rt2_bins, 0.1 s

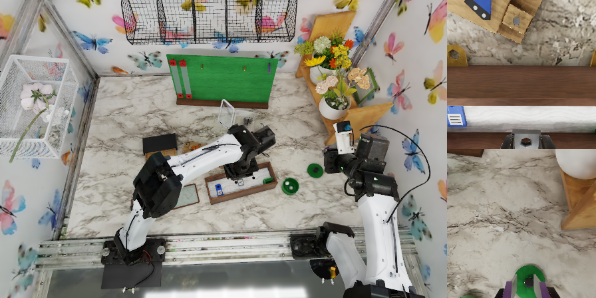R 259 -325 175, 70 6 -71, 8 -100 0, 31. L 227 -43 79, 0 -1 -100, 23 -97 1, 20. Camera -91 16 901, 45 -1 -89, -3 -100 0

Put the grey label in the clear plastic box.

0 128 128 128 128 128 128 177 136 126 133 125 117 124 214
